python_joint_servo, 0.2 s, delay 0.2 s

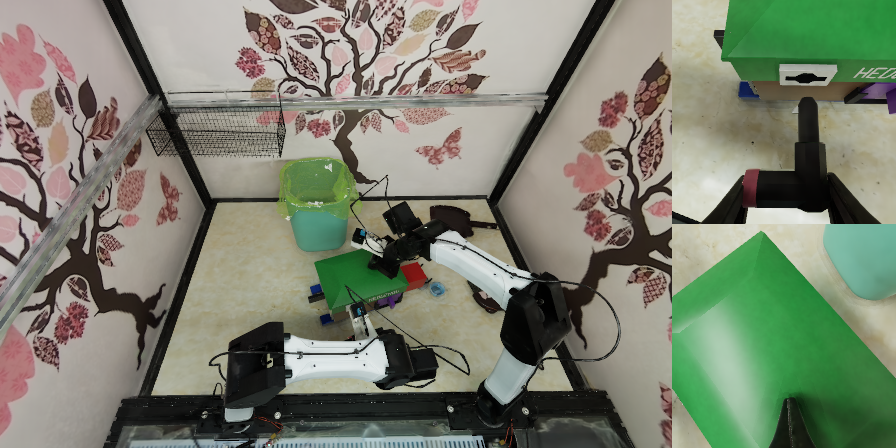R joints 31 101 84 -47 -19 -32, 336 -38 158, 19 50 -84, 93 -37 -1, 0. L joints -82 107 81 -71 -39 -102, 145 6 115, 62 19 -76, 30 -96 0, 55. Camera -124 62 889, 64 0 -76, -2 -100 -1
right.servo_j([0.544, 1.758, 1.471, -0.815, -0.340, -0.565])
right.gripper.move(0.000)
left.servo_j([-1.436, 1.874, 1.408, -1.239, -0.679, -1.788])
left.gripper.move(0.055)

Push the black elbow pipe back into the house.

right.servo_j([0.549, 1.787, 1.431, -0.819, -0.324, -0.567])
left.servo_j([-1.397, 1.863, 1.378, -1.190, -0.676, -1.737])
left.gripper.move(0.013)
